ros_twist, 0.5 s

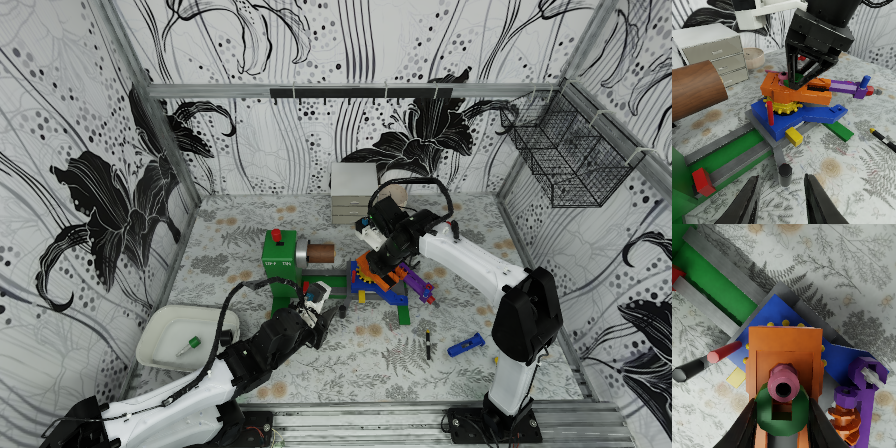R 346 -57 149, 23 22 -95, 63 -78 -2, 37. L 221 76 168, 72 -60 -36, -64 -77 0, 31. Camera -125 60 884, 64 -1 -77, -1 -100 0

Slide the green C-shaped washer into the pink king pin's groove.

right_twist: {linear: {x: 0.021, y: 0.015, z: -0.001}, angular: {x: 0.00, y: 0.00, z: 0.00}}
right_gripper: {position: 0.022}
left_twist: {linear: {x: 0.000, y: 0.000, z: 0.000}, angular: {x: 0.00, y: 0.00, z: 0.00}}
left_gripper: {position: 0.030}
